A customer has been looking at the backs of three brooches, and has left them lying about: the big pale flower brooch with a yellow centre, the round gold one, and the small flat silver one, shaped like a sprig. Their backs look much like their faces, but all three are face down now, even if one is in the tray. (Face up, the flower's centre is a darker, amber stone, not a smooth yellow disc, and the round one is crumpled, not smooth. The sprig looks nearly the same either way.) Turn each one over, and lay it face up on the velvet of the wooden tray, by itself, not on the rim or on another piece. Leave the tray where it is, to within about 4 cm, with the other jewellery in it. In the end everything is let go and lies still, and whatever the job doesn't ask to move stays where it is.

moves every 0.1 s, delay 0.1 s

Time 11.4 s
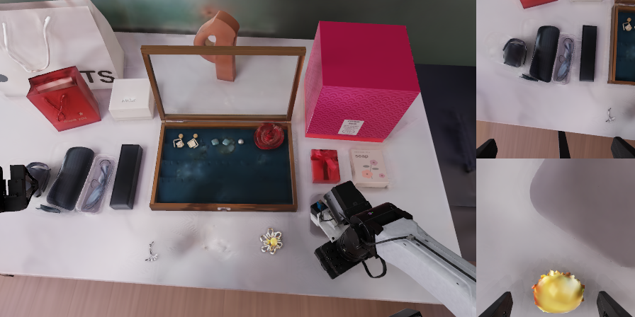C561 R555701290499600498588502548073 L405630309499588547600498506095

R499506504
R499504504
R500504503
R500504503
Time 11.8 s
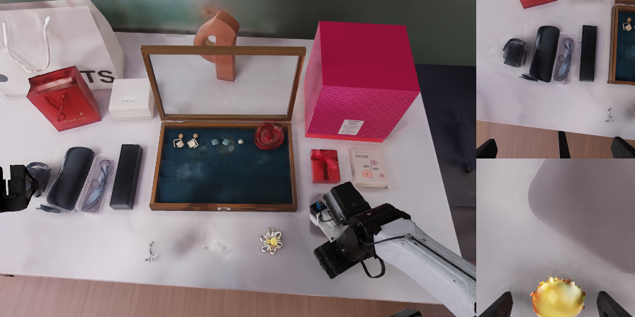C561 R555702291499600499588502548073 L405630309499588547600498506095

R500504502
R500503502
R500502501
R500502500
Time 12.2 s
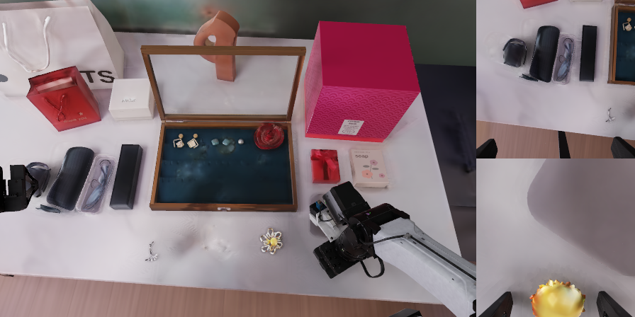C561 R555702291499600499588502548072 L405630309499588547600498506095

R501502500499500499494
R501502500499500499494
R500502500499500500489
R500502499499500500489
R500502499499500500489
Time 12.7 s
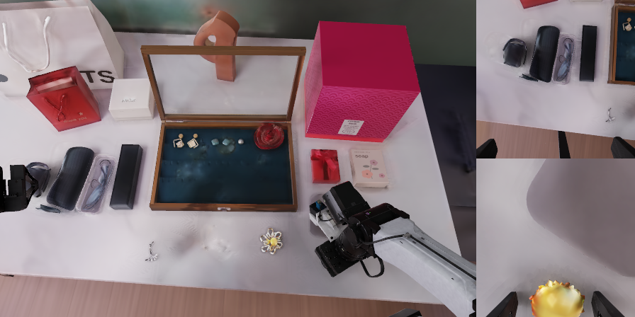C561 R555702291499600499588501548061 L405630309499588547600498506095

R501502499499500500489
R501502499499500500489
R501502499499500500489
R500502499499501500489
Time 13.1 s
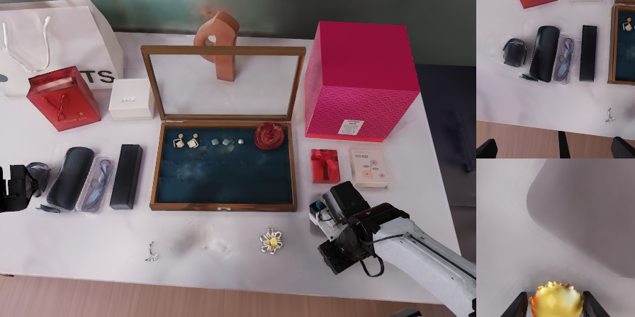C561 R555702292499600499588501548046 L405630309499588547600498506095

R500502498499501500489
R501502498499501500489
R500502498499501500494
R501502498499501499494
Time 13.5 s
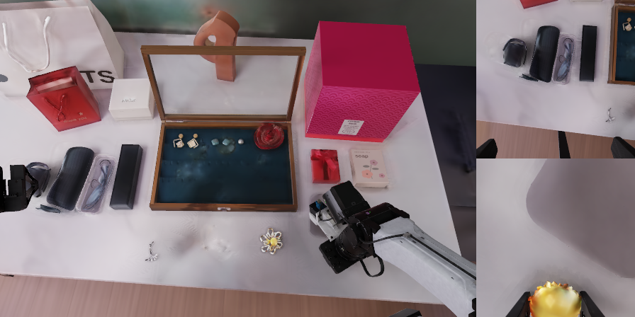C561 R555702292499600499588501548042 L405630309499588547600498506095

R501502498499501500494
R500502498499501500504
R501502498
R500502498
R500502498
R500502498
R501502498
R501502498
R499487498498501502500 L511504501503506496500
R498472499497502505500 L523509503507511493500
R497470501498502505500 L524508503507511493500
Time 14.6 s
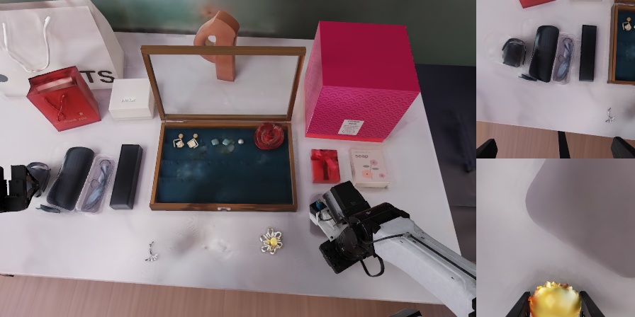C561 R555702291499600498588502548042 L406632309500589546600497505095

R489462505497503512500 L531503504512515491500
R482460503495504519500 L535500508515518490500
R474459504492505524500 L541504508516521487500
R466460505491505527500 L545504509517522486500
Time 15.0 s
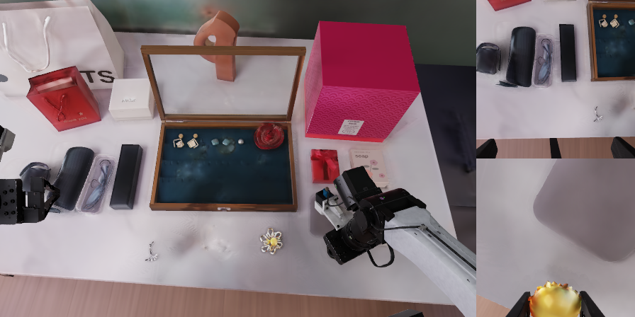C561 R554693294489599496590512543042 L414637309514585551599489492095

R458465504490504528500 L546502511518523486495
R455469505489505529500 L547501511519523486495
R453470506489506530500 L546499511520523485495
R452470510490507531500 L546498510520523485500
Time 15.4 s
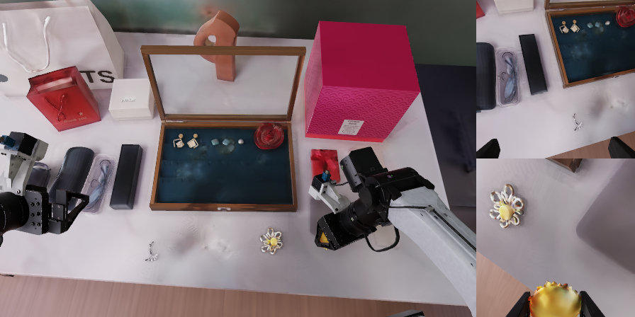C561 R544684297466593489585536538042 L426642310534576555593478472090

R451469512490508531500 L546497510520523485500
R451468514490509531500 L546496509520524485500
R450466517491509531500 L546496509521524485500
R450465518492509532500 L545495508521523484500
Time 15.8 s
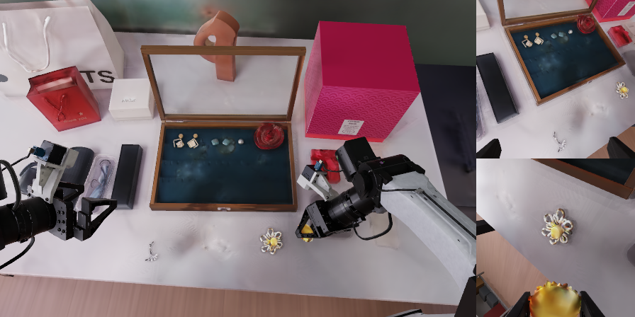C561 R532679300443580482576560526042 L439647311555563554582470452088

R449464519492509532500 L545494507522523484500
R448463519492508532500 L545492506522523484500
R449462520492508533500 L544491506521523484500
R449461521493508533500 L544493506520523483500
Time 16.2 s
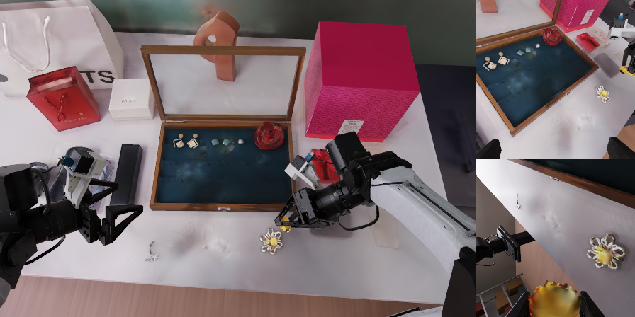C561 R520673304423562482560579513042 L451652312573548549566469432088

R452462520492508533500 L543495506519523483500
R453464518491507532500 L543495504519523483500
R457464517493505530500 L542493504520522483500
R461463518495504528500 L541491503521522482500
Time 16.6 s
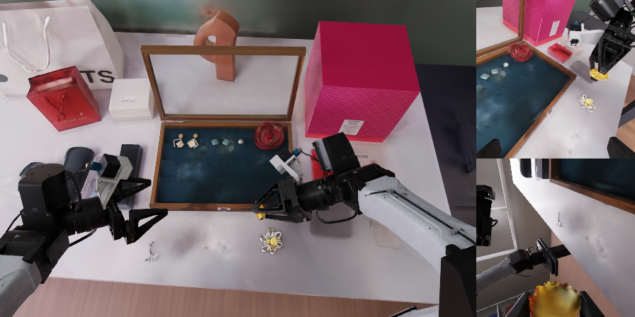C561 R507668309409539486539592500042 L464656313587532537546470417088

R464462517497503526500 L541489502521522482500
R466462516498503525500 L541487500521523482500
R466462512499502525500 L542484499521522483500
R468463510500502524500 L539482497520519485500
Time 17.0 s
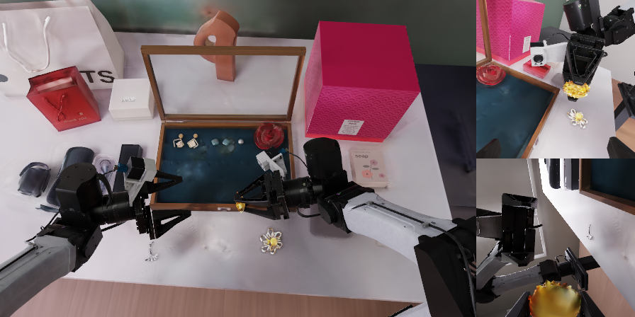C561 R497666313402519490520597489042 L476661315597514522525475406088

R475464507502502520500 L529479496518515488500
R485466505505502515500 L524474498515509491500
R494468503507501511500 L520475500512505494500
R497475502507501508500 L520482499508504496500
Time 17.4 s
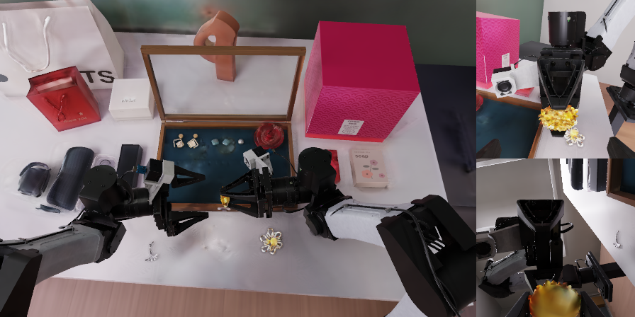C561 R491662314401505491506599484042 L486659314599503510510484402088

R498483500505500505500 L517490502504502498500
R498487500504500504500 L512495504
R498489499504500503500 L510495505
R498491500503500503500 L510496504
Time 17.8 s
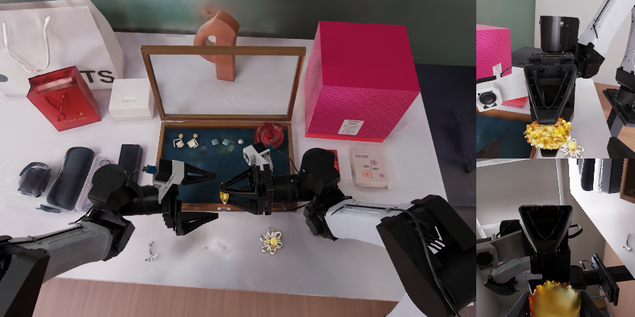C561 R490658315400501492502599487042 L490657313600501506506488401088

R498493499502500502500 L511496504
R499495500 L512497504
R499498500 L510496504
L507496504
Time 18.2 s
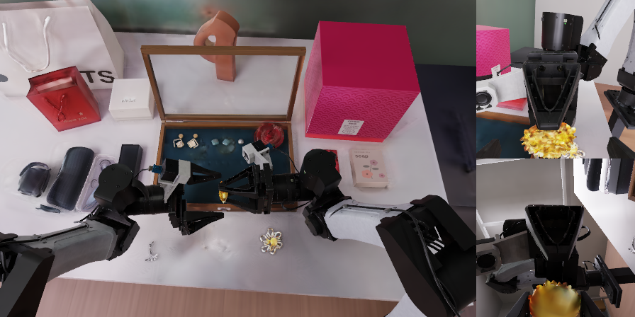C561 R490657315400499491500599489042 L493657313600501506506488401088

L504496504
L503496504
L503497503
L503497503501500499494
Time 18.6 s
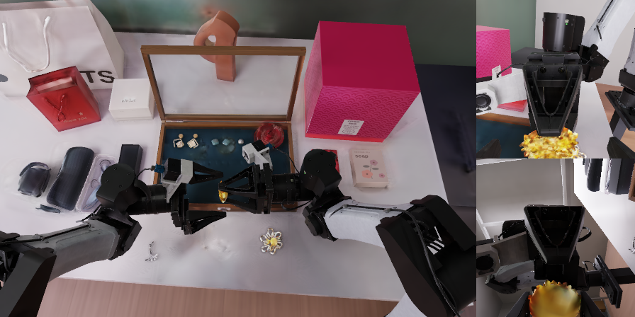C561 R490657315400499492500599489042 L494656314600501507507488401088

L502497502501500499494
L501497501501500499489
L501497500501500499489
L501498500501500499489
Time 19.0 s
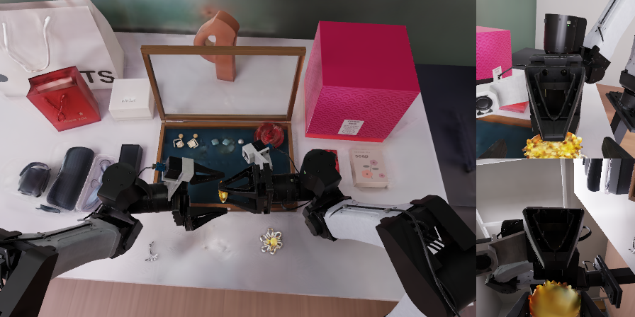C561 R490657315400499492500599489042 L495656314600501507507488401077

L500499500501500500489
L500500500500500500489
L500500500500500500489
L500500500500500500489
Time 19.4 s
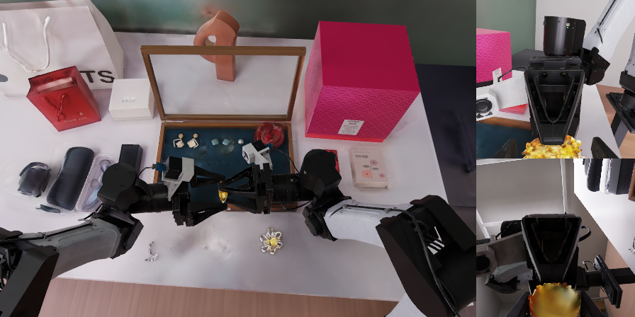C561 R490657315400499492500599489042 L495656314600500507507489401060

L500500500500500500489
L500500500500500500489
L500500500500500500489
L500500500500500500489
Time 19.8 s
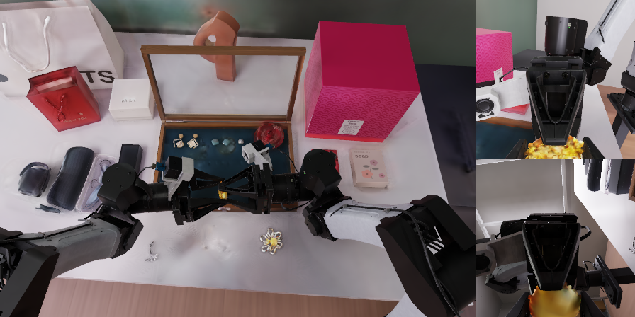C561 R490657314400499492500599489042 L495656315600500508508489401045

L500500499500500500489
L500500499500500500494
L500500499500500500494
L500500499500500500494
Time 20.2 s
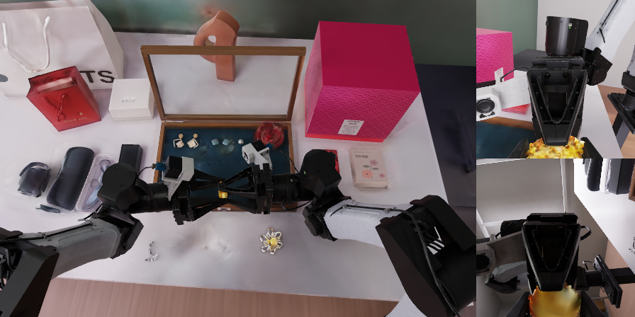C561 R490657314400499492500599489042 L495656315600500508508489401043

L500500499500500500504
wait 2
R500500500500500500519
R500500500500500500519
R500499501501500500513
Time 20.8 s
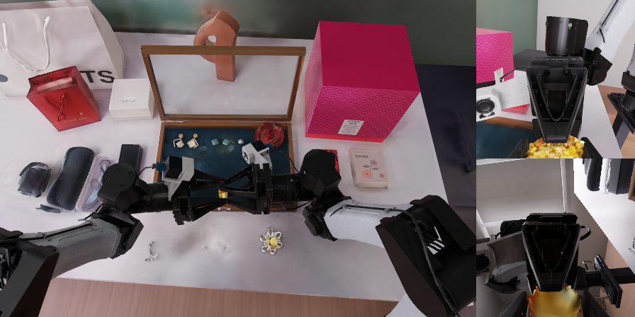C561 R490657314400499492500599488053 L495656315600500508508489401043

R500499500
hold
hold
R514500500501500499500 L491502501500500505500
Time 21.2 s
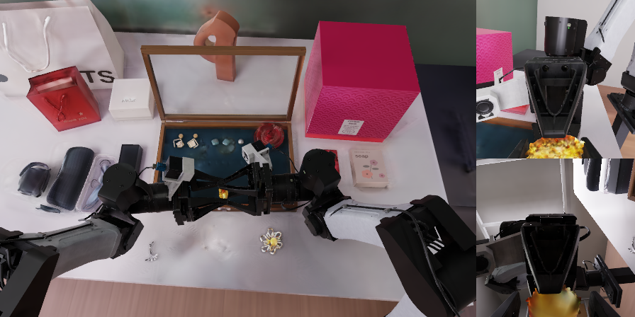C561 R490657315400499492500599488059 L495656315600500508508489401043

R527501500501500498500 L484504502499500510500
R529503497501499493500 L480506505498500516500
R525506493500498488500 L479506508499500519500
R517512487499496483500 L481513510497501523500
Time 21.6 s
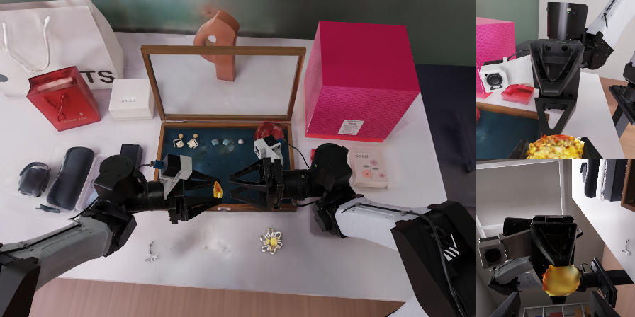C561 R496656317400502495503600491059 L492656316599509509510489401043

R513516487498496480500 L480524507494501526500
R516523486497497477500 L479530507492500529500
R519529485495498474500 L477533506492500530500
R521532483495499471506 L477535507491500531500
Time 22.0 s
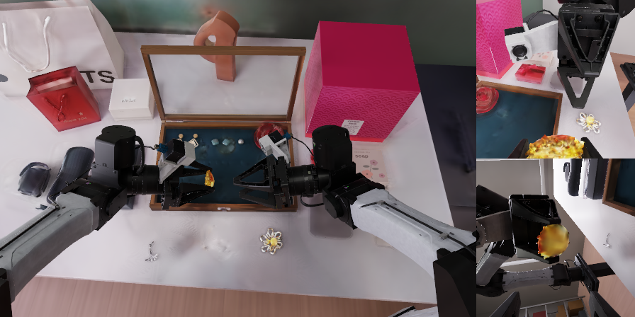C561 R499655316402519493520598496059 L488657322595530510513493401043

R522531481495499470506 L476538506490500531500
R522530479496499470506 L475538505490499531500
R522529478497499469500 L474534505491499531500
R521527478498499469505 L474530507491499531500
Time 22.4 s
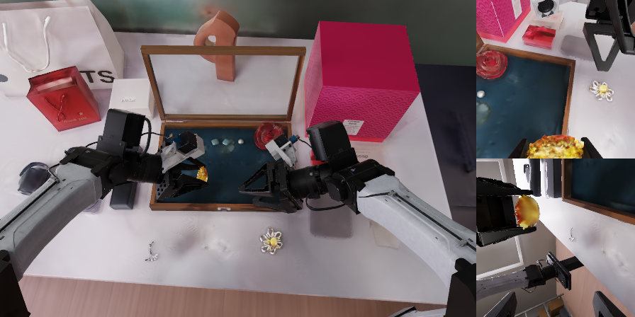C561 R504662314411545494545589495066 L484665327582556510517492402043

R519525479498499470500 L474528507492500531500
R520524481499500470505 L474528506491500530500
R520523483499500470500 L474529504491500530500
R520522483499501470505 L476530502491500530500
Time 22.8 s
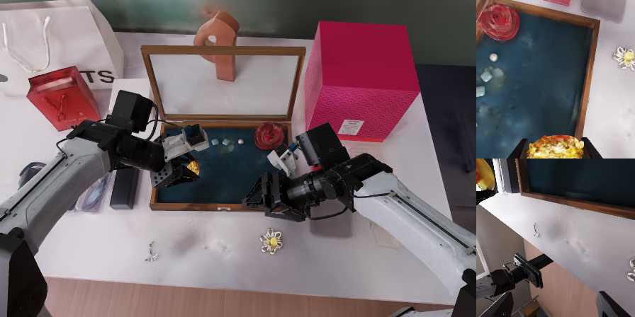C561 R507669309427569494569573497072 L478672334564577510522494403043

R521521485499501470500 L477529501491500531500
R521522486499502470505 L478530500491500531500
R522523487499502470500 L478530500491500531500
R521525488498503469500 L479531497491499531500
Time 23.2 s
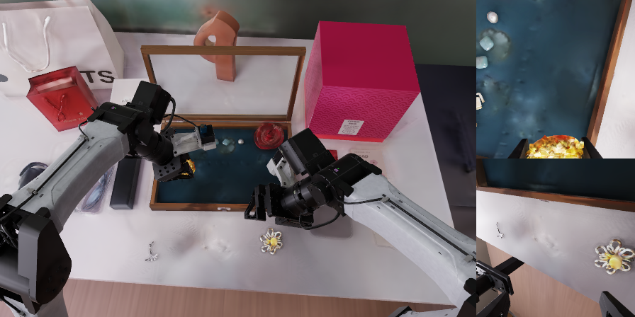C561 R511673305448586496586552501078 L474679339540591507524497403043

R521528488497504468500 L479532496491499531500
R521529490497505468500 L480532493491498529500
R520527491498505470500 L482530492492497526500
R519521493498506476500 L483523491493497520500
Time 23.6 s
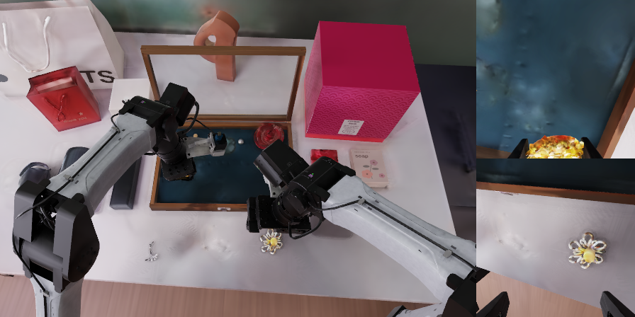C561 R513679303473596498596527504078 L472689341515599504524500403043

R517519495498506481500 L485519491494497513500
R515518496498505485500 L487515492495498508500
R512518496498505487500 L490514493495498505500
R510518495498504488500 L491517491494498504500
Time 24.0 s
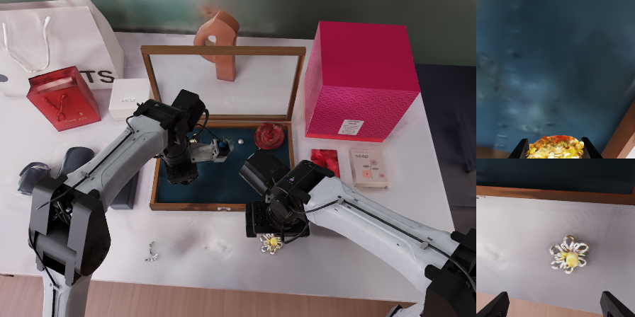C561 R515684303488599500599512502078 L470694341504600503525502403043

R509515494497504490500 L492517491494498504500
R508512495497504492500 L492518490494499504500
R508509495497504494500 L493518491494499504500
R507507495497503495500 L493519491494499503500
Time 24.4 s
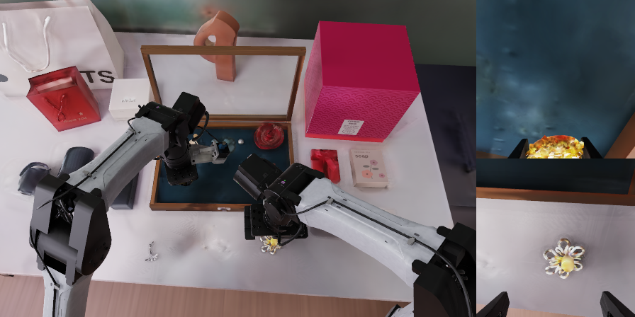C561 R516687303493600501600507502078 L469696341503600503525502403043

R507507494497503495500 L493517491494499503500
R507507494497503495500 L493515490494499503500
R506506494497502496500 L493512490494499503500
R505505495497502497500 L493510490494499503517
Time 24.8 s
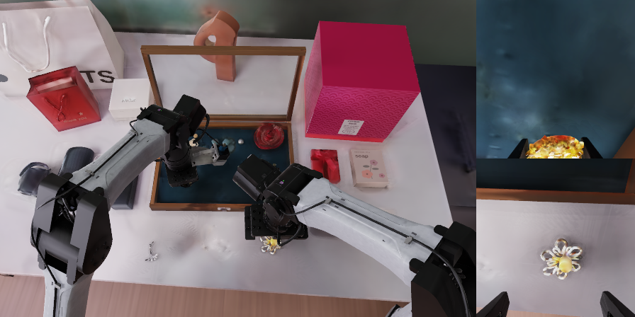C561 R516687302495600500600505500078 L469698341503600503525502403043

R504503497498501498500 L493510490494499503517
R503502498 L493510490494499503511
R502501498 L494509491495499503500
L495507492495499502500
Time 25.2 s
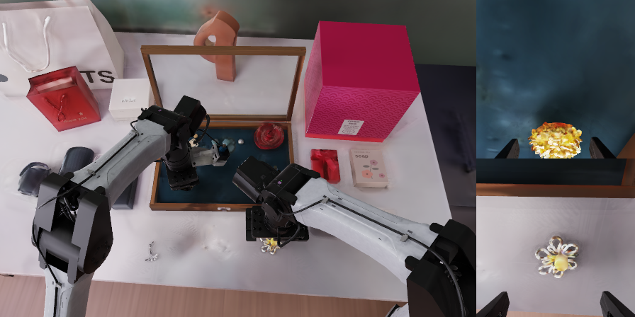C561 R517688301497600499600503499078 L469699340502600502526501403059

L496503494497499502500
L498500496
L499499498
hold
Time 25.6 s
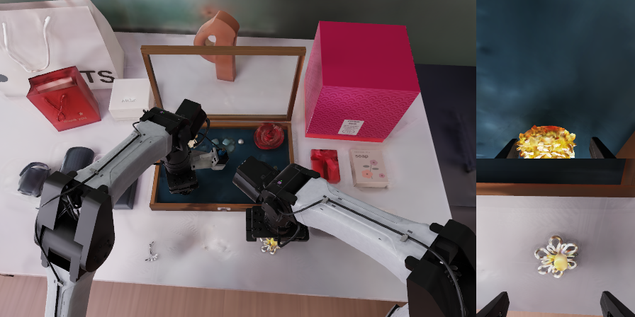C561 R517688301498600498600502499078 L468701339500600498526498404059

hold
L501498501
L501497501
L501498501
L500498501
L501498501
L500498501
L501498501
L500498501
L501498501
L500498501
L500498501
L500498501
L501498501
L501498501
L501498501
L500498501
L500498501
L500498501
L501498501
L501498501
L501498501
R500512502500501500500 L500484501
R500521504500502500500 L500472501
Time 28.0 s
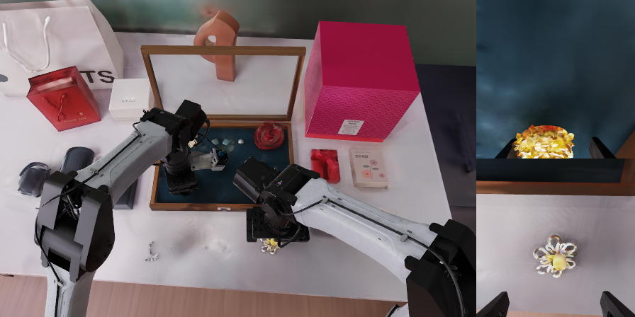C561 R518689301498600498600502499078 L468701338500600498527498404059

R499526505500503500500 L501466501
R497526506 L500467499
R496523506 L498472495
R496520506 L497477494
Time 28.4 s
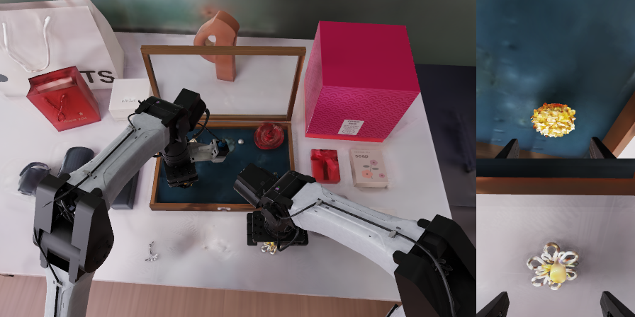C561 R518695301499600497600501498078 L468692340501600500527500404059

R497517506 L498481495
R497515505 L498483496
R498512504 L498488496
R499512503 L498494496
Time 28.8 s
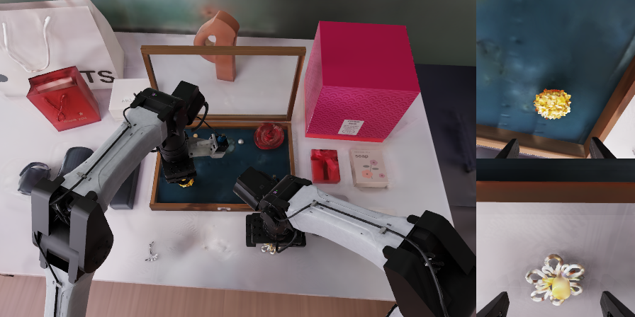C561 R517699301498600498600502498078 L468687340501600499527499404059

R499513503 L499497497
R500515502 L499497498
R500515502 L500497499
R500512502 L500497500
